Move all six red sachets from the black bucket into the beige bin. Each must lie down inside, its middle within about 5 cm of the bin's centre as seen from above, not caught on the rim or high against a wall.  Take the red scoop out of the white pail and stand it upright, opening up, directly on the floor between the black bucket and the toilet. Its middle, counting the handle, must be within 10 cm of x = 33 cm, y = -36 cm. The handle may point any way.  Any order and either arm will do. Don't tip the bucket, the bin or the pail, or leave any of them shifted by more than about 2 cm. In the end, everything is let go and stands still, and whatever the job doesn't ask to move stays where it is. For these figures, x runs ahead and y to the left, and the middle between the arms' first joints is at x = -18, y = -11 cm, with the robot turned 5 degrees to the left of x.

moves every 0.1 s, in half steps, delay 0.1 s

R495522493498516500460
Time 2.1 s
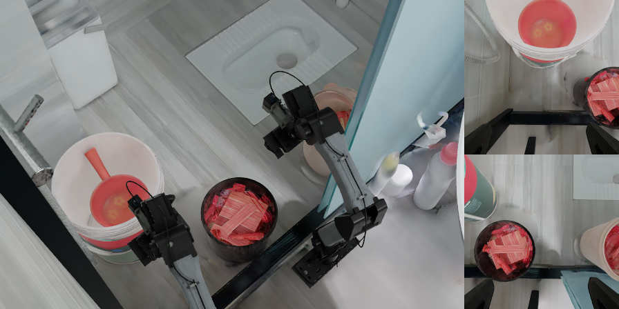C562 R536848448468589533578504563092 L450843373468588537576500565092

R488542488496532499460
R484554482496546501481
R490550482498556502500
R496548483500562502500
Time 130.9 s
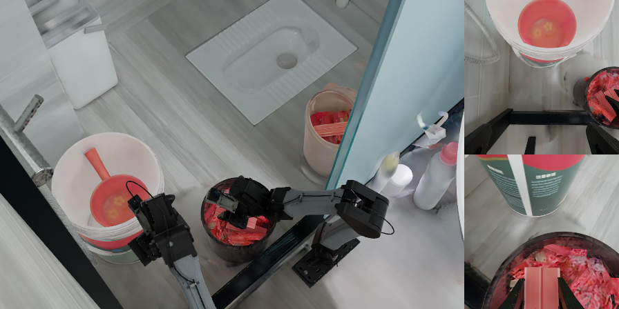C562 R491906417436575517529502596032 L451843373468588536576500565092

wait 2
R516492518504518501490
R531486535508532503490
R548482547510546503490
R559492551510550499490
R568506550507554495490
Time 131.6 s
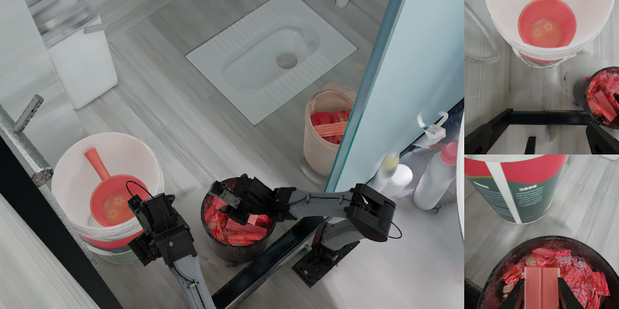C562 R494900422436571530541499591032 L451843373468588536576500565092

R572514551507556495490
R573514553509558495490
R575512555509558495490
R577510556509558495490
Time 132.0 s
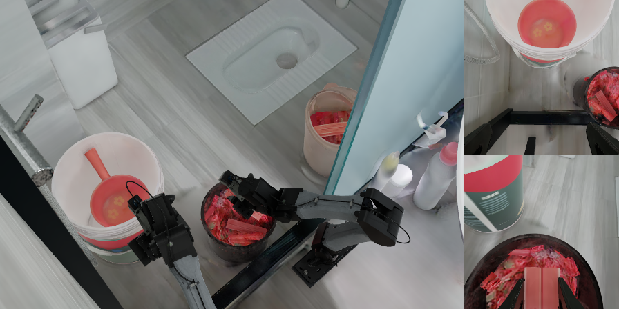C562 R503896430445568549563494578032 L451843373468588536576500565092

R579508556508558497490
R577504556510560497490
R575502555510560499490
R575498555512560500490
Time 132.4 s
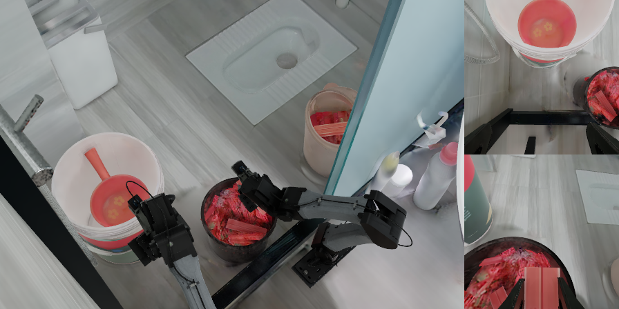C562 R513894437461565565581491558032 L451843373468588536576500565092

R573492557512558500490
R569490556514558500490
R565484556514558502490
R565480556514558502490
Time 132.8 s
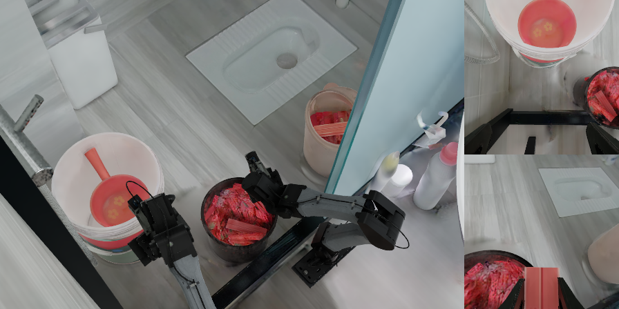C562 R524892444480561577594488533032 L451843373468588536576500565092

R565480554516558502490
R563480554516556502490
R565480552516556502490
R566480550516556502490
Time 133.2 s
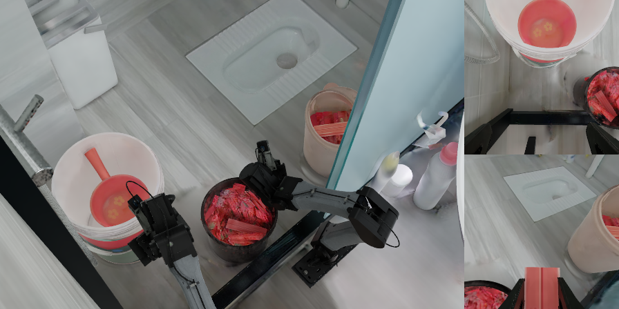C562 R533889452502556583599488506032 L451843373468588536576500565092

R564480550516556502490
R564480548516556502490
R564480548518556503490
R562478547518556503490
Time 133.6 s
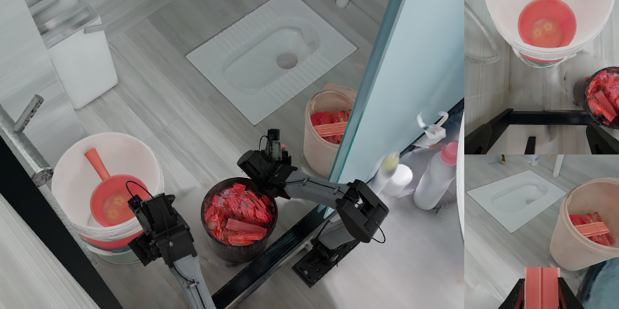C562 R542886458524551583597489478032 L451843373468588536576500565092

R562480545518556503490
R562480545520556503490
R562480545522554503490
R560480545522554503490
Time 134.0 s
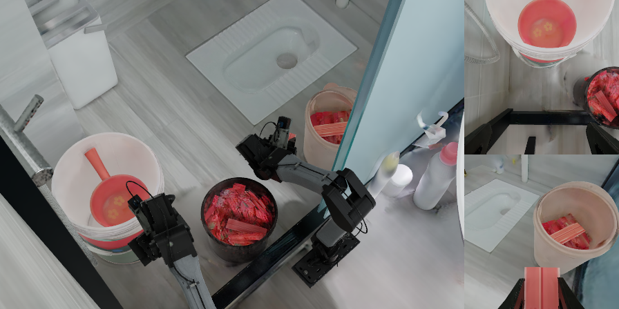C562 R551882464546546576587491452032 L451843373468588536576500565092

R560478543522554501490
R551482538522554503490
R546486533524554503490
R536490529529554506490
